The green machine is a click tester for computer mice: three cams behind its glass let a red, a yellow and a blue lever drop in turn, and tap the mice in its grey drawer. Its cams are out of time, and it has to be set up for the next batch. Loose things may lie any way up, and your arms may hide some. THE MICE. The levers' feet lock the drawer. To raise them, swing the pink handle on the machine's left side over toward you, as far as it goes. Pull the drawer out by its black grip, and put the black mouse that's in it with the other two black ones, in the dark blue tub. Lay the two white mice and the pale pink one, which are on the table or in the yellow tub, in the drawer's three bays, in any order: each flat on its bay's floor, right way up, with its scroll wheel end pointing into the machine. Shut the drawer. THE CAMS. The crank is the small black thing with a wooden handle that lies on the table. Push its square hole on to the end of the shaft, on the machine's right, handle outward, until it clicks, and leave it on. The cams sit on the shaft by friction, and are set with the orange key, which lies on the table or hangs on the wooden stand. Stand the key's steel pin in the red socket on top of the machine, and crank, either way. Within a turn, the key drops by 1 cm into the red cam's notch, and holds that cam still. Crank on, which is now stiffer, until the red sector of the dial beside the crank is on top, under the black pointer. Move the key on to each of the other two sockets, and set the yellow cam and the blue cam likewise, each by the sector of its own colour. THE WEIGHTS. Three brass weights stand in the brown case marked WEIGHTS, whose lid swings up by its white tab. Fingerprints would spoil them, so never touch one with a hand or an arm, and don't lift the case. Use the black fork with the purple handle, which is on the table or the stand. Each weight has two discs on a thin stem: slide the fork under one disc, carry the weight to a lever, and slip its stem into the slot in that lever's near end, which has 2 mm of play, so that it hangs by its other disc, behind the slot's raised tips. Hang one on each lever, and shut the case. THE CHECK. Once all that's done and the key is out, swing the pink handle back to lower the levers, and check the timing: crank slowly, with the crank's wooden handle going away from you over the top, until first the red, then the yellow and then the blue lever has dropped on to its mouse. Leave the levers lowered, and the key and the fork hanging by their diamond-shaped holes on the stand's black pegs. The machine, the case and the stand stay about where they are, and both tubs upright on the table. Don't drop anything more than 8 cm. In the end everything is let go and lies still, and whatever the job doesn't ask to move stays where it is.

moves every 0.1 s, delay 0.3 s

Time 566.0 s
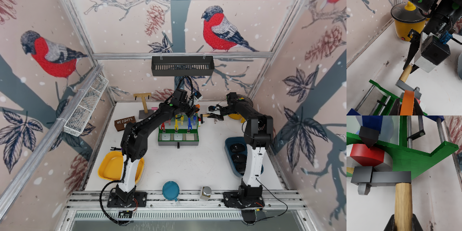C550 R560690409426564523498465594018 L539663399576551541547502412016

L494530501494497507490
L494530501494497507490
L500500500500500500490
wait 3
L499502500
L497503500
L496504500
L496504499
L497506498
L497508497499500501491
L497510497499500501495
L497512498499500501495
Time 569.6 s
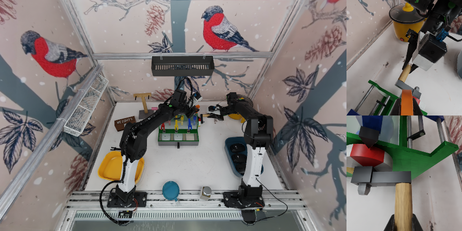C550 R560690409426564523498465594018 L538663398577550540545503411014

L496487501
L496488501
L496488501
L496488501
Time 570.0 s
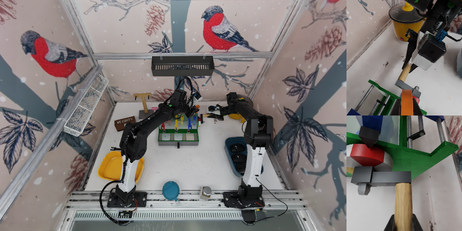C550 R560690409426564523498465594018 L538663398577550540545503411014

L497489501
L497489501
L497489501
L497489501
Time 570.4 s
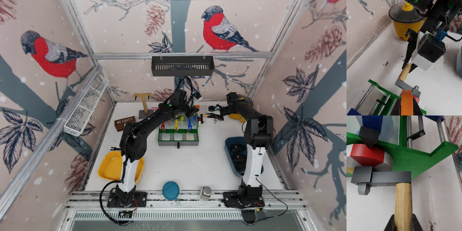C550 R560690409426564523498465594018 L538662398576550540545503411014

L497489501
L497489501
L498489501502499498490
L499490501502499498490
L500490500502500498490
L500490500502500498490
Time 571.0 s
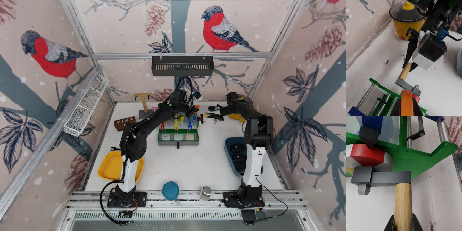C550 R560690409426564523498465594018 L538662398576551540545503411014

L500490500502500498490
L500490500502500498490
L500490499502500498490
L500490499502500498490
L501491499
L501494500
L501496500
L501496500
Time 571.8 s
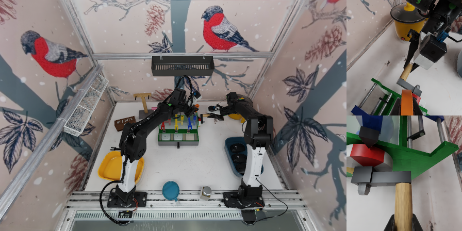C550 R560690409426564523498465594018 L537661398576550541546504411014

L501496500
L501496500
L501496500
L501496500
L501496500
L501497500
L501498500
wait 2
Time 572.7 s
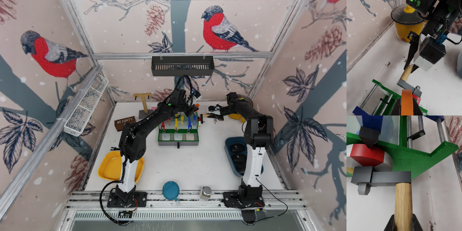C550 R560690409426564523498465594018 L537660398576549542546504411014

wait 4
L500502499
L500504501501500496490
L500507502503500492490
L500507502502500492490
L501503502501501494490
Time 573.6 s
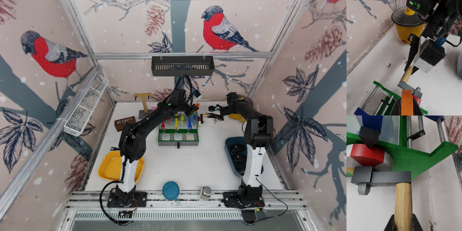C550 R560690409426564523498465594018 L537659398577548542546505411014

L502495502502501496490
L502498500
L501501499
L501503498
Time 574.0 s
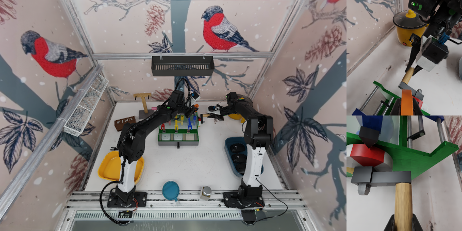C550 R560690409426564523498465594018 L537661399579543544547504412014

L501503498
L501504498
L500504498
L500504498
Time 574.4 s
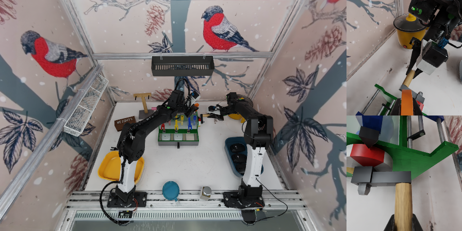C550 R560690409426564523498465594018 L537660399580542544546505411014

L500504498
L501504497
L501504498
L500504498
L500504498
L500504498
L500504498
L500504498
L500504498
L500502499
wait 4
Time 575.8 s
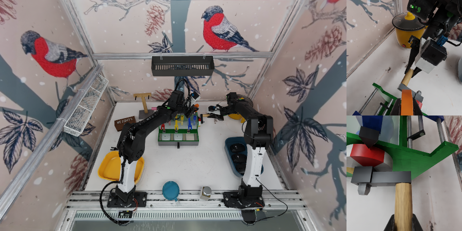C550 R560690409426564523498465594018 L537661399580542543546504411014

L500502500
L500504500
L500506499
L500507499
L501506500
L501508499
L501508499
L500508499
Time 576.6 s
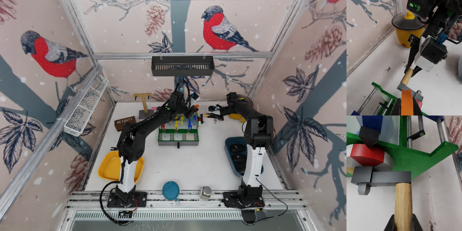C550 R560690409426564523498465594018 L537662398580542543546504411014

L500508499
L500508499
L500508499
L500508499
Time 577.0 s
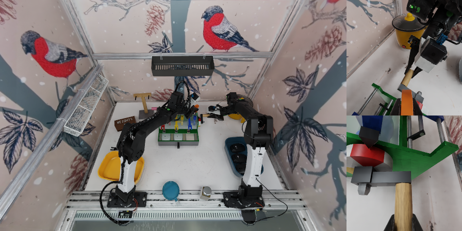C550 R560690409426564523498465594018 L537662398580540544546505411014

L500508499
L500508499
L500508499
L500508499
L500508499
L499508500
L499507500
L499507500
L499507500
L499504500
L500500499
L500496498
L499493498
L498493497
L497493496
L497495497
L498497498
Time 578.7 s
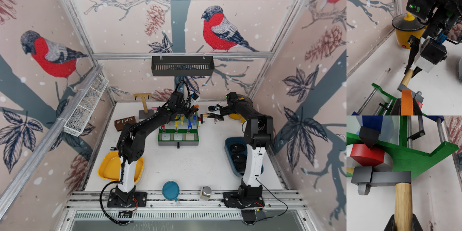C550 R560690409426564523498465594018 L537662398580541543546504411014

L498496499
L498496499
L498495500
L498495500
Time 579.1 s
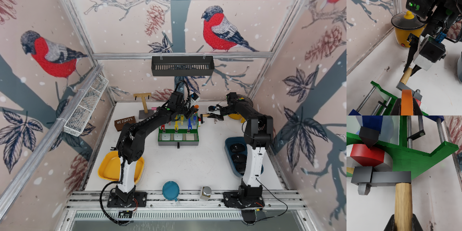C550 R560690409426564523498465594018 L537662398580542543546503411014

L498495500
L498495500
L498495500
L498495500
L499496500
L500496500
L500496500
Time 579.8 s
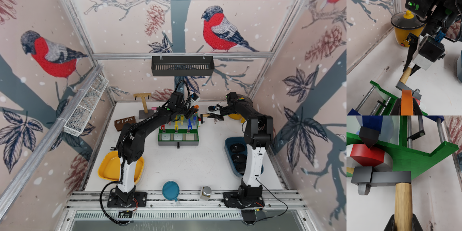C550 R560690409426564523498465594018 L537662397580542543546503411014

L500496501
L499496501
L499496501
L500496501
L500496500
L500497500
L499496501
L500496501
L500496501
L500496500
L500496501
L500497501
L500497501
L500496501
L500496501
L500496501
L500496501
L500498501
L500500501
L500503501
L500505501
L501506501
L501508502
L501508502
L501508502
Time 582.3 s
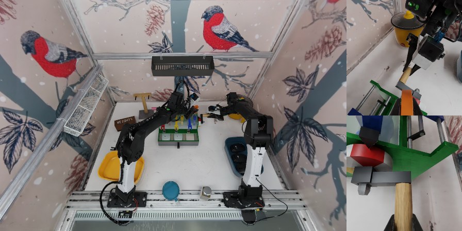C550 R560690409426564523498465594018 L537662397580542543546504411014

L500508502
L500508502
L500507501
L501507501
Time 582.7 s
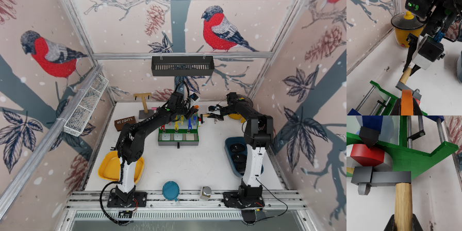C550 R560690409426564523498465594018 L537662397580541543546504411014

L500507501
L500507501
L500507501
L500507501
L500507501
L500507501
L500507502
L500506501
L500506501
L500508502498500501490
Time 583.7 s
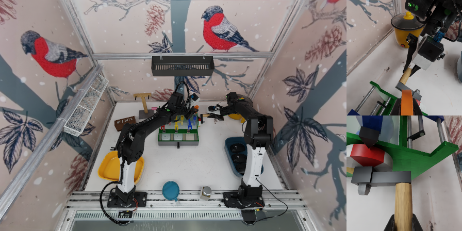C550 R560690409426564523498465594018 L537663397580541543546504411014

L501509502497500501490
L502511502496500502490
L503513502495500502490
L503515503494500503490
L503518504493501503490
L503518503493501503490
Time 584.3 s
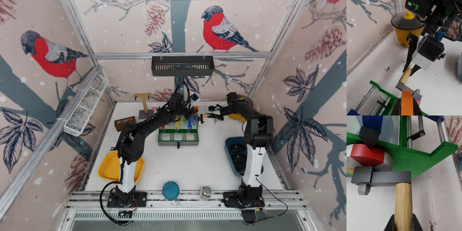C550 R560690409426564523498465594018 L537663397580541544546504411014

L503515502494501502490
L503511501496501502490
L503510501496501501490
L503510501496501501490
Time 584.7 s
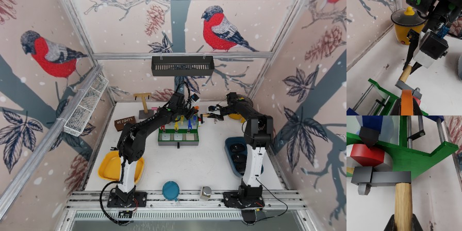C550 R560690409426564523498465594018 L538665398579544543546503411014

L503510501496501501490
L503510501496501501490
L503510501496501501490
L503510501496501501490
L502508501497501501490
L502504500
L502499499
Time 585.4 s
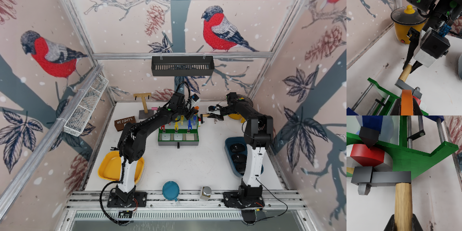C550 R560690409426564523498465594018 L538666398578546542547501412014

L502498499
L502498499
L501498499
L501498499
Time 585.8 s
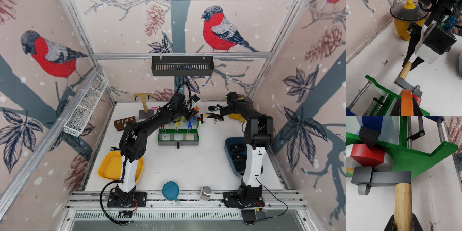C550 R560690409426564523498465594018 L538668398578547541547500412014

L501498499
L502498499
L501498499
L501498499
L501498499
R500506502 L502498499500501499514
R500512503 L502498499500501499509
R500524502 L501501499499500501506
R500536501 L502501501500500501500
R500543492 L502502503500499502500
R500546483 L502503504501498503500
R500542471495500500490 L501503505501498504500
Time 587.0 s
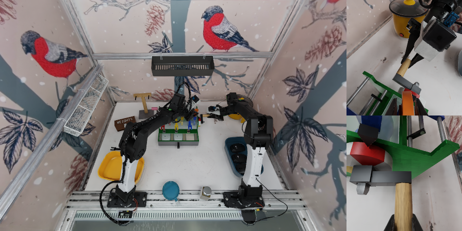C550 R560692410426563524498463593018 L537670397577550540547498412022

R500531462495499500490 L501504505501498504500
R500508464 L502503504501498504500
R502495475507500498490 L502504503501498504500
R502486478507500497490 L503502503502499503500
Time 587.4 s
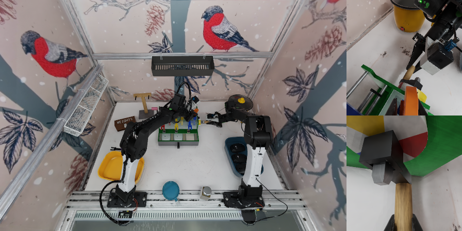C550 R560707399425563518499472596018 L536673398574555539549497413022

R502481477505500498490 L503498504503499502500
R501473481504500498490 L503496504504500500500
R501467484503500498490 L503494504504500500500
R501462493 L504493504505500499500
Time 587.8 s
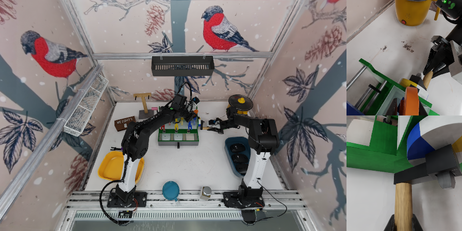C550 R560704390425563521499468595018 L536675397571559539550496414022

R501458500 L504493504505500499500
R500458511 L504492504505500499500
R500456520504500500490 L504492504505501499500
R500464520506500500490 L504492504505501499500
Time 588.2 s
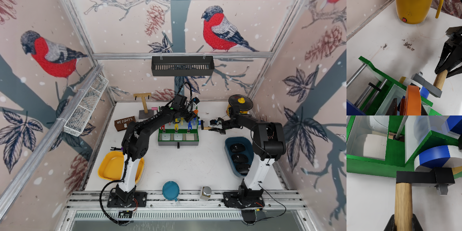C550 R560695386426564520498469595018 L536676397570560539551496414022

R500477516506500500490 L504492504505501499500
R501495505504500500490 L505492504505501498500
R501502497504500501490 L505492504505501498500
R501503497504500501490 L505492504505501498500
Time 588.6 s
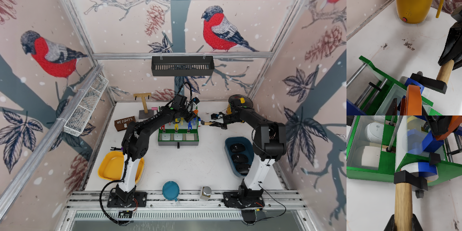C550 R560687389427565520498468595018 L536676397570560539551496414022

R501498501505500501490 L505492504505501498500
R500489506507500501490 L505492504505501498500
R500488506507500501490 L505492504505501498500
R501488506507500501490 L504493504504501499500
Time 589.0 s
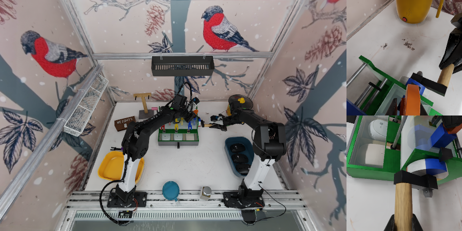C550 R560691387427565519498471596018 L536676397570560539551496414022

R501488506507500501490 L503495503503500499500
R501488506506500501490 L501497502
R500488506506500501490 L500498502
R500488506506500501490
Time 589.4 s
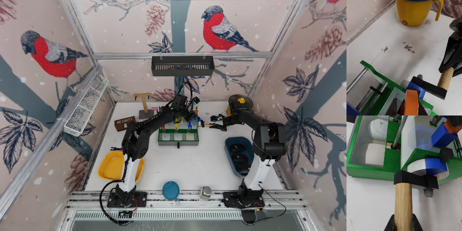C550 R560690387427565519498470596018 L537674398571557540550498413022

R501488506506500501490
R501488506506500501490
R501489506506500501490
R500488506506500501490
R500484510506500501490
R500479515506500501490
R501479515506500501490
R500482514506500501490
R500490509504500501490
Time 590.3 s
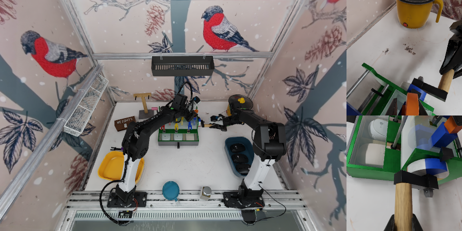C550 R560690387427565519498470595018 L537674399571557541550499414022

R501492507504500501490
R500492507504500501490
R500492507504500501490
R501498502504500501490
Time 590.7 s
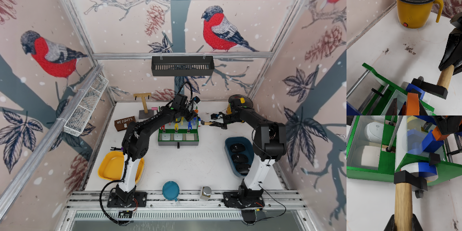C550 R560687389427565520498468595018 L537674399571557541551499414022

R501504497504500501490
R500504497504500501490
R501497502506500501490
R501489505506500501490
R500488505506500501490
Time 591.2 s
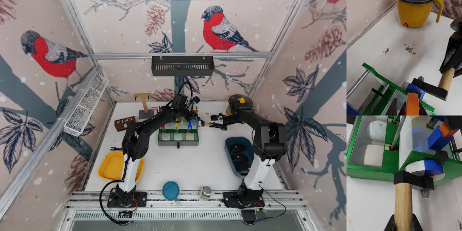C550 R560691387427565519498470596018 L537674399571557541550499414022

R500488505506500501490
R501488505506500501490
R500488505506500501490
R500488505506500501490
R501488505506500501490
R501489505506500501490
R500489505506500501490
R500489505506500501490
R501489505506500501490
R500489505506500501490 L500500500500500500493
R500489505506500501490 L500500500500500500493
R500489505506500501490 L500500500500500500489
R501489505506500501490 L500500500500500501490
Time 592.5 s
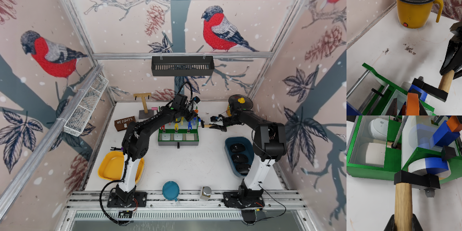C550 R560691387427565519498470595018 L537674399571557541550499414019

R500489505506500501490 L500500500500500501491
R500490505505500501490 L499500500500500500495
R501492504504500501490 L499501501500500500495
R500493504504500501490 L499501501500500500495
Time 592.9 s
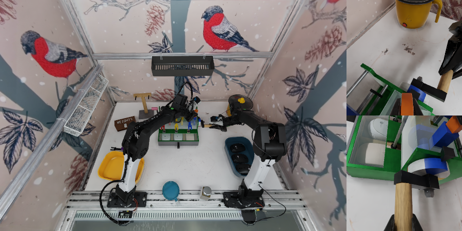C550 R560690387427565520498469595018 L537674398571557540550499413014

R500493504504500501490
R501493504504500501490 L500494500
R501493504504500501490 L501488500
R500493504504500501490 L500478500
R500493504504500501490 L500472500
R501493504504500501490 L500465500
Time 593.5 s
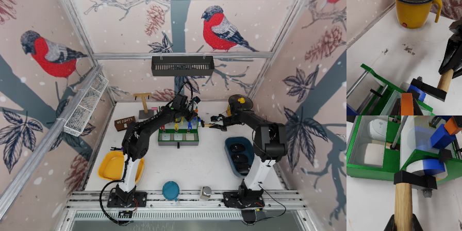C550 R560690387427565520498468595018 L537673398571557540550499413014

R501493504504500501490 L500461499
R500493504504500500490 L490463499500504500490
R500493504504500500490 L480469498500509501490
R501493504504500501490 L465491494496516503490
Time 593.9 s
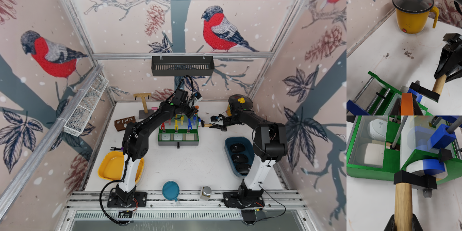C550 R560690387427565520498468595018 L538659399572555541549500413014

R501493504504500501490 L453506494495521504490
R500493504504500501490 L450518490493526504490
R500493504504500501490 L453522486493529503490
R501493504504500500490 L472527481494524501490
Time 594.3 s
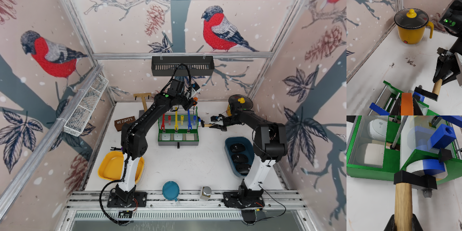C550 R560690387427565520498468595018 L529650401576553538542505409014

R501493504504500501490 L487532477494518500490
R500493504504500501490 L498525477494512499490
R500493504504500501490 L504511479495509498490
R501493504504500500490 L505494485498506497490
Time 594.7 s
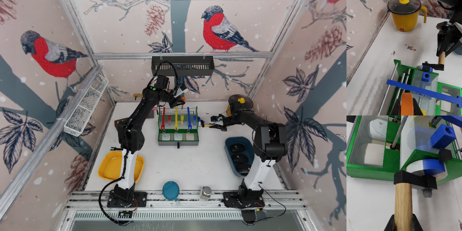C550 R560690387427565520498468595018 L515659403579558521524503403014

R501493504504500500490 L504493486498505497490
R501493504504500501490 L503493487498504497490
R500493504504500501490 L503493487497503497490
R501493504504500501490 L503494488497503498490
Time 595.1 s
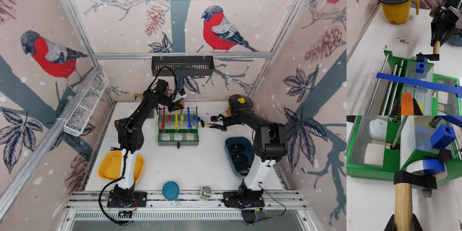C550 R560690387427565520498468595018 L515662401579558518521502402014

R501493504504500501490 L503494488497503498490
R501493504504500501490 L503494488497503498490
R501493504504500500490 L503494488497503498490
R500493504504500500490 L503494488497503498490
R500493504504500500490 L503494489497502498490
R501493504504500501490 L502494490498502498490
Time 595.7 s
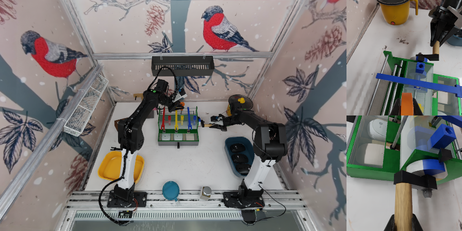C550 R560690387427565520498468595018 L515662401579558517520502402014

R501493504504500501490 L502493491498502498490
R500493504504500501490 L501494491498502498490
R500493504504500500490 L501494491498502498490
R500493503504500501490 L501494491498502498490
R501493503503500501490 L501494491498502498490
R501493504503500500490 L501494491498502498490
R500493504503500500490 L501494491498501498490
R500493503503500501490 L501494491
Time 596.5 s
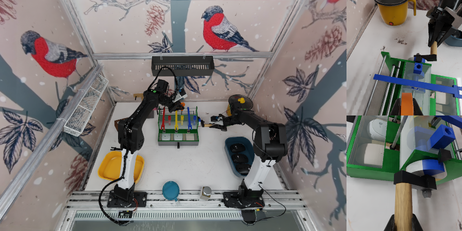C550 R560690387427565521498468595018 L516661400580558516519501402014

R501493503503500501490 L500495492
R500493503503500501490 L501493493
R500493503503500501490 L501492493
R501494504503500500490 L500492493
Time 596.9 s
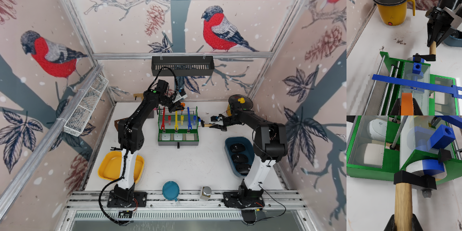C550 R560690387427565521498468595018 L516662400580558515518500402014

R501493504503500501490 L501492490
R500493504503500501490 L502492487
R500493504503500500490 L503492487500500497490
R500493504503500500490 L503489490501500497490
R501493503503500501490 L502489493501500497490
R501493504503500501490 L501489496
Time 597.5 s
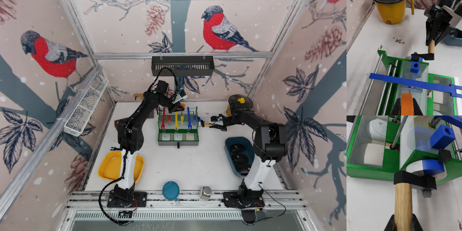C550 R560690387427565521498468595018 L516663398580558514518500402014

R500493504503500501490 L501491495
R500493504503500501490 L500491495
R500493503503500501490 L500491495
R500493503503500501490 L500492494
